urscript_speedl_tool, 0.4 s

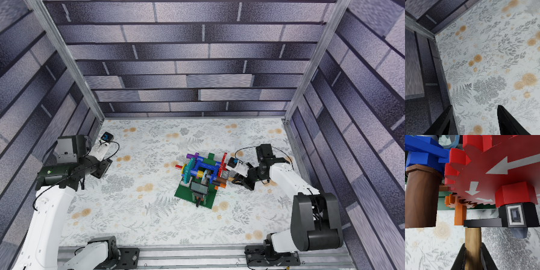R 147 795 390, -62 77 15, 33 8 94, 17. L -377 631 394, -8 74 67, 86 39 -34, 56. Camera 903, 0 78 63, 100 0 0

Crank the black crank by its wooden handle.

speedl(in_tool([-0.012, 0.019, 0.013, 0.00, 0.00, -0.01]), a=5) # right
rq_move(255) # right
speedl(in_tool([0.000, 0.000, 0.000, 0.00, 0.00, 0.00]), a=5) # left
rq_move(106) # left
